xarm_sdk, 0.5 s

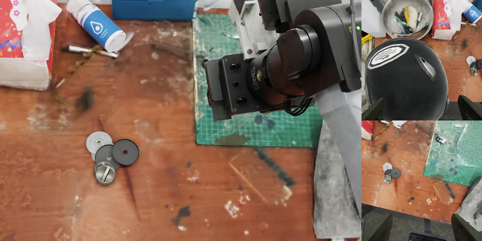R 296 -155 273, 32 10 -94, 18 -98 -5, 78. L 281 279 300, 47 2 -88, 1 -100 -2, 92. Camera 8 0 798, 43 -13 -89, -6 -99 11
right.set_servo_cartesian([296.4, -154.9, 272.5, -177.2, -19.2, 9.5])
right.set_gripper_position(715)
left.set_servo_cartesian([281.4, 279.4, 299.6, -178.9, -28.0, -0.1])
left.set_gripper_position(850)

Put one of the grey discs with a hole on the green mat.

right.set_servo_cartesian([309.0, -99.9, 248.6, -176.7, -15.4, 11.6])
right.set_gripper_position(664)
